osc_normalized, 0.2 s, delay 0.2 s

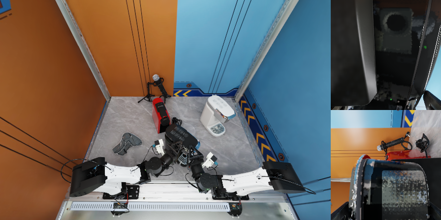R 166 -76 196, 97 26 -1, -1 -1 -100, 94. L 185 -24 201, 70 -71 0, 1 0 100, 94. Camera -123 45 896, 63 1 -78, 1 -100 -1

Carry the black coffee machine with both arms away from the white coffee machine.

[-0.081, -0.007, 0.004, -0.002, -0.007, 0.079, -1.00, -0.049, 0.051, 0.005, 0.000, 0.000, 0.000, -1.00]
